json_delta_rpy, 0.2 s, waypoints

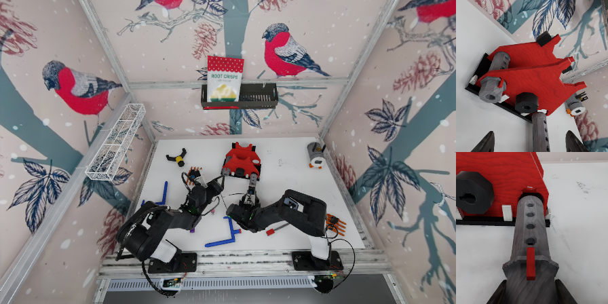R 294 -54 41, 91 -22 -36, -22 -97 4, 38. L 334 111 143, 86 -46 -21, -14 -60 79, 60. Camera -124 54 897, 64 1 -77, -1 -100 -2

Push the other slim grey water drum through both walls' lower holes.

{"right": {"position": {"x": 16.2, "y": -3.3, "z": 1.0}, "rotation": {"roll": 0.0, "pitch": -0.7, "yaw": -0.4}, "grip": 0.27}, "left": {"position": {"x": 0.1, "y": 0.0, "z": -0.1}, "rotation": {"roll": 0.1, "pitch": 0.1, "yaw": 0.0}}}
